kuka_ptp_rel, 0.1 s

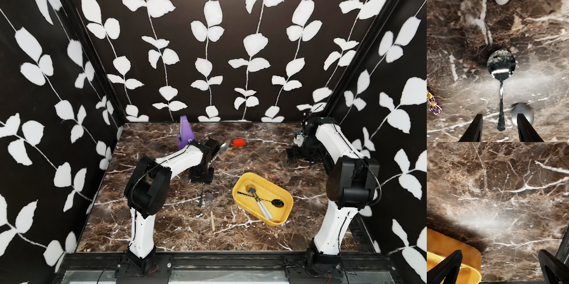R joints -3 114 99 -76 0 -3, 380 -325 124, -1 0 -100, -2 -100 0, 92. L joints -32 114 84 -59 -1 -26, 318 107 55, 1 0 -100, -12 -99 0, 40. Camera -117 60 877, 63 0 -77, 0 -100 1

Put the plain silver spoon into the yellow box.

L: PTP_REL {A1 0.02, A2 0.46, A3 -0.39, A4 0.81, A5 -0.09, A6 -0.10}
L: GRIP(40.1)
